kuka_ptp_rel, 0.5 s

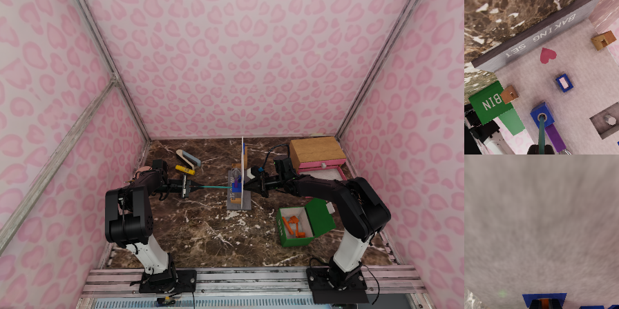R joints 27 104 57 8 -54 -33, 319 7 132, 4 93 -37, 100 -6 -2, 8. L joints 9 100 59 -42 64 -65, 328 199 127, 19 -88 -42, 87 -5 49, 6. Camera -114 59 873, 64 1 -77, -1 -100 -2

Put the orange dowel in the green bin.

R: PTP_REL {A1 0.05, A2 -0.02, A3 -0.02, A4 -0.01, A5 0.07, A6 0.03}
R: GRIP(0.0)
L: PTP_REL {A1 6.24, A2 4.83, A3 6.06, A4 -14.69, A5 -0.02, A6 14.78}
L: GRIP(0.0)
